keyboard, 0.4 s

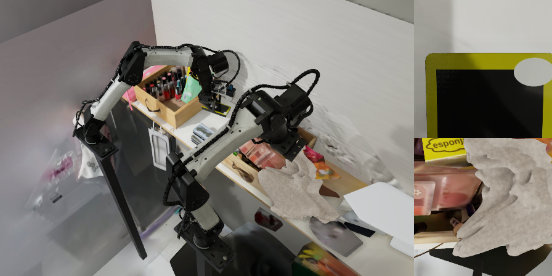R 213 708 570, 33 88 33, 71 0 -71, 94. L 38 937 964, 30 94 -16, -44 -1 -90, 56. Camera 1014, 0 77 64, 100 0 0

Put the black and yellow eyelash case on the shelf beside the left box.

L> d17 f19 s1 x11
